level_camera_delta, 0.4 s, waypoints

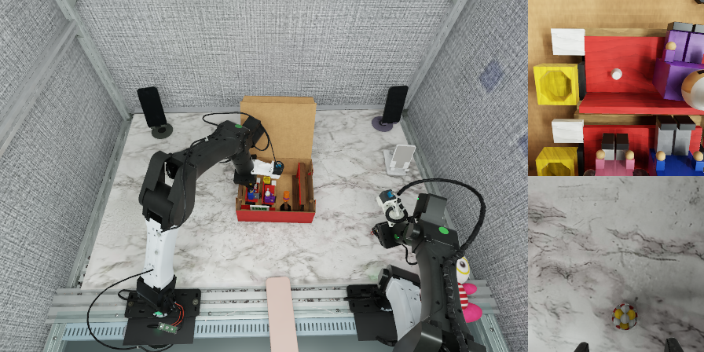R 345 786 330, -14 86 48, 96 0 28, 41. L -44 795 495, 17 99 -1, -6 0 -100, 20. Camera 856, 0 84 55, 100 0 0

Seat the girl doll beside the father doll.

R500500500500500500501 L501503501500500500486
